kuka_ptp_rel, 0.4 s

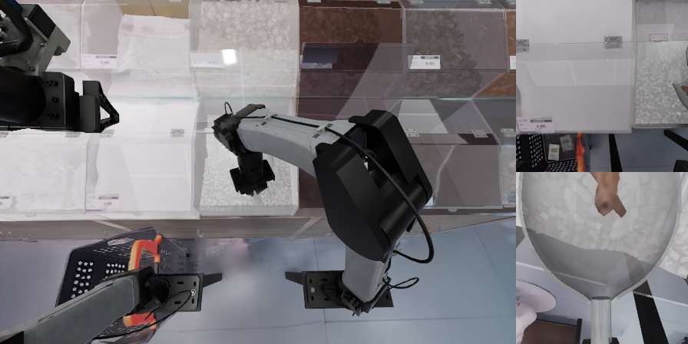R joints 40 117 83 -67 -5 21, 245 -4 135, -20 -6 -98, 32 -95 -1, 12. L joints 12 77 98 -83 6 12, 277 271 415, 48 0 -88, -2 -100 -2, 92. Camera 51 -3 671, 43 -2 -90, -2 -100 2

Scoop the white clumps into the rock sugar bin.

R: PTP_REL {A1 -2.63, A2 -25.06, A3 -18.42, A4 4.00, A5 5.46, A6 1.55}
R: GRIP(0.0)
